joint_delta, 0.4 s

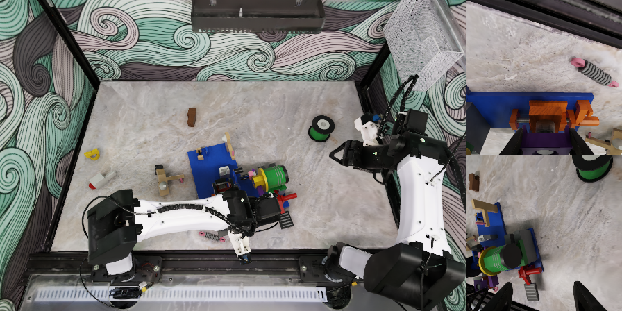R joints -19 73 69 -69 -32 -9, 269 -307 221, 42 41 -81, 0 -89 -45, 58. L joints -74 104 77 -62 -15 89, 127 -4 92, 25 6 -97, -28 96 -1, 44. Camera -90 0 890, 48 -1 -88, 0 -100 1

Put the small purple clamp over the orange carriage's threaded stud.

R500500500500500500499 L506507495509508507456
